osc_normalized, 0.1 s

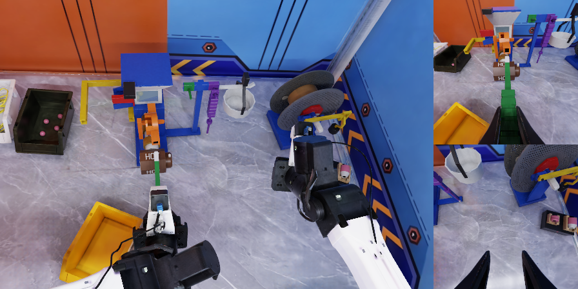R 322 -282 199, 66 -9 -74, -12 -99 2, 43. L 245 12 181, 92 5 -38, 5 -100 -1, 20. Camera 6 2 847, 50 -16 -85, -9 -99 14

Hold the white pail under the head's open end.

[0.000, 0.000, 0.000, 0.000, 0.000, 0.000, 0.08, 0.003, -0.001, -0.005, 0.004, 0.006, 0.003, 0.85]
